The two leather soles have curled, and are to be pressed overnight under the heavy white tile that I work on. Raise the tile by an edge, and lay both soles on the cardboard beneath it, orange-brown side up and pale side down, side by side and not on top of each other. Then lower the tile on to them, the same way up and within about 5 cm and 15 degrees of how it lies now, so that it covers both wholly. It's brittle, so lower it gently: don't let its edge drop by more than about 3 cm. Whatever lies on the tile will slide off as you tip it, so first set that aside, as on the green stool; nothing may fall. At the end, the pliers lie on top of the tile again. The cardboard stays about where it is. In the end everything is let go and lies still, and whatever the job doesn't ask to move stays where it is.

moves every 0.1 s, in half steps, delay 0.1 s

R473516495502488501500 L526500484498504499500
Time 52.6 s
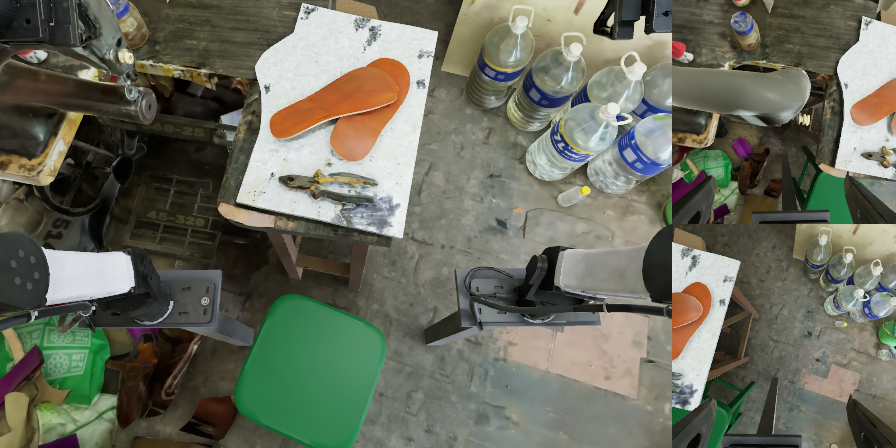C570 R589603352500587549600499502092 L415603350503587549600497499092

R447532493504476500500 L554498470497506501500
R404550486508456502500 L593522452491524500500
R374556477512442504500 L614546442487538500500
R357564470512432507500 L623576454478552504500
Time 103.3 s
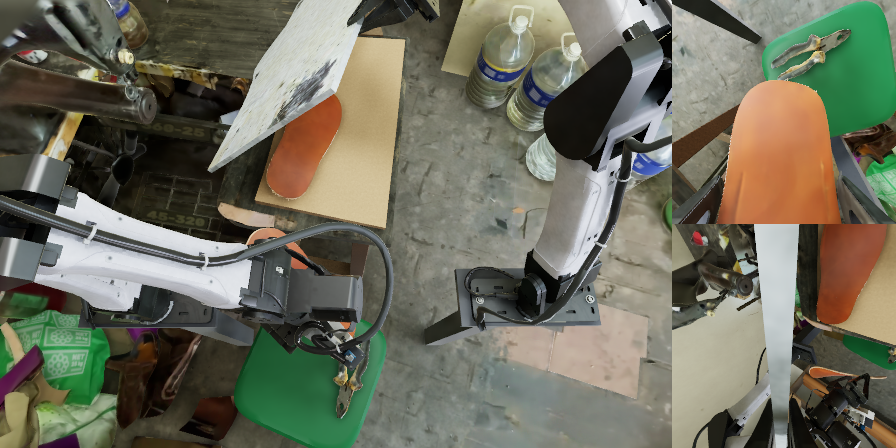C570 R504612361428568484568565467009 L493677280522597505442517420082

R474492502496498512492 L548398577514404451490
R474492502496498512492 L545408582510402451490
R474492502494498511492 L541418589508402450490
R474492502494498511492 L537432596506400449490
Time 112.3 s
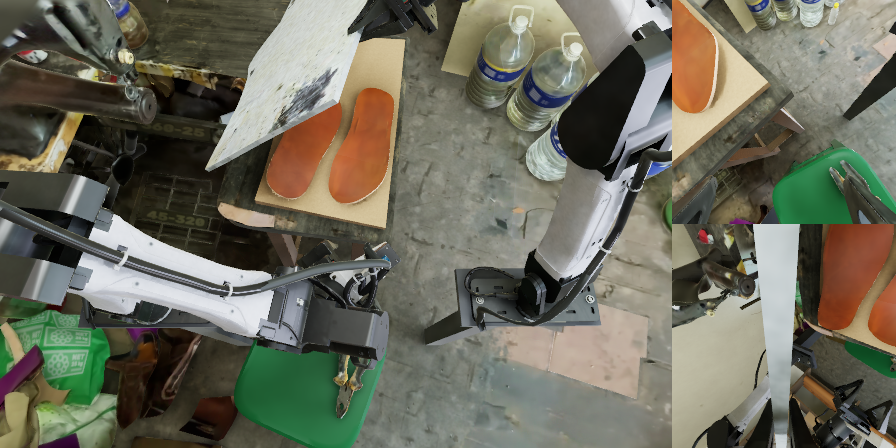C570 R506618361423563486564571471009 L507677290535579550563520425091

R541536461504500527491 L495660389430458508500
R544542460505500530491 L498658388431450511500
R544542460506498528491 L501656386432444514500
R540544458506498528491 L499658386435438520500
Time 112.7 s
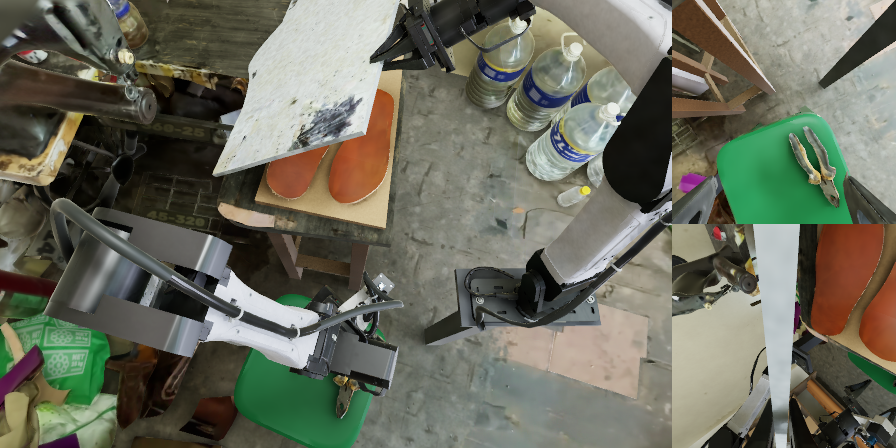C570 R514629357416553490554581475009 L507702274523593529577501437091

R537544459506498528491 L496658387437434526500
R535542460505498530491 L492648399446438526500
R534540461507498531491 L490638411453442525500
R531540462507498531491 L485608438466458521500
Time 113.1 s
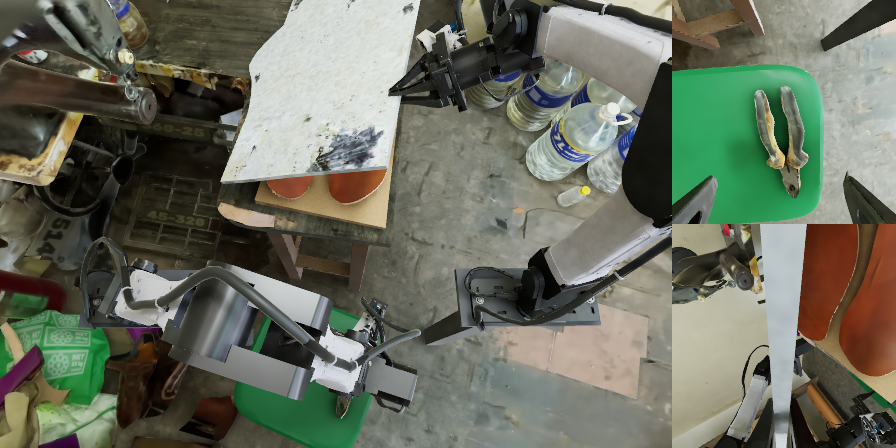C570 R521642353410543493543588481010 L509725260507599509593497463091

R529540466508498531491 L483584459478472516500
R525540466507498533491 L483552476485484510500
R521546468506496535490 L486532484489492508500
R519552476507496538490 L485522490494496508500
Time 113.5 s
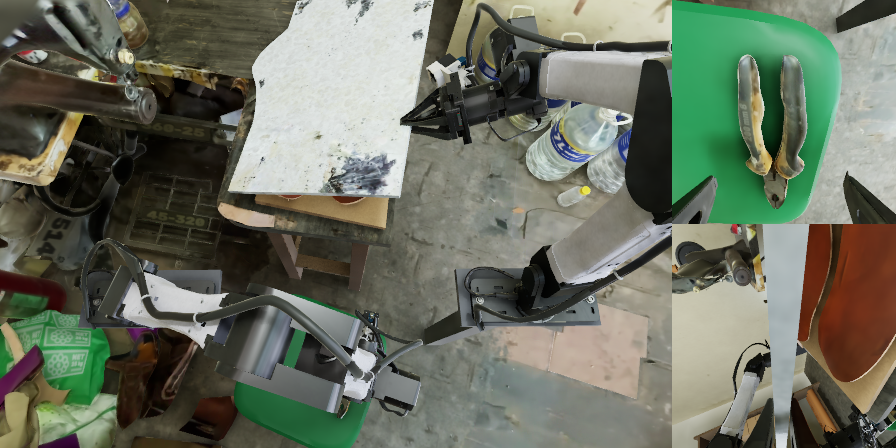C570 R527654349406534496534593487010 L509733255503600502596498474091

R517554477507494538490 L486520493494498508500
R515556476509494539490 L485520494495500509500
R512556477509496539490 L482520495495500509500
R508548477509496534490 L483516498496500507500
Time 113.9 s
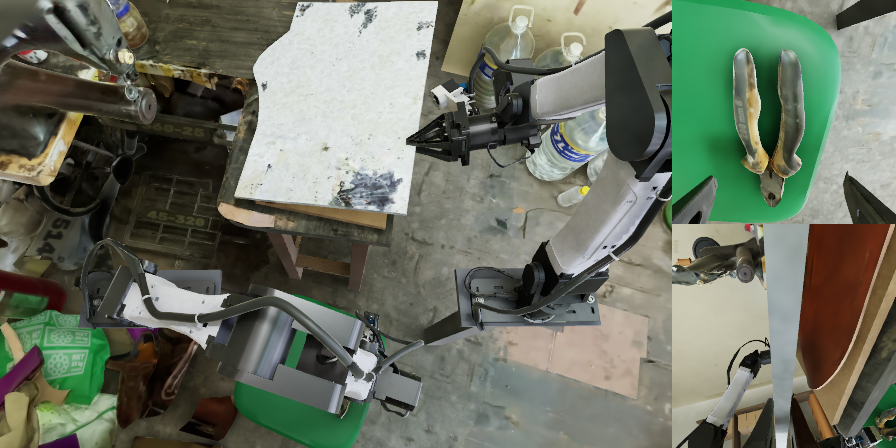C570 R530668348402521497521597492010 L509735255502600501597498474091

R504536480506498528490 L489510499
R500528482507498522490 L494504499
R500528482507496517490
R498526483508496511490
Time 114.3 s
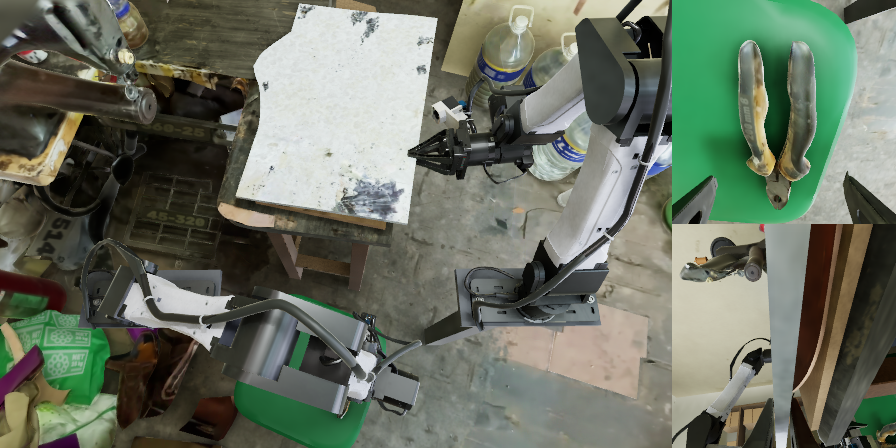C570 R531673347401510497511599492010 L507736254500600499597500474091

R498524486511496508490
R497518485511496506490
R497514485510496503490
R496512486511498501490
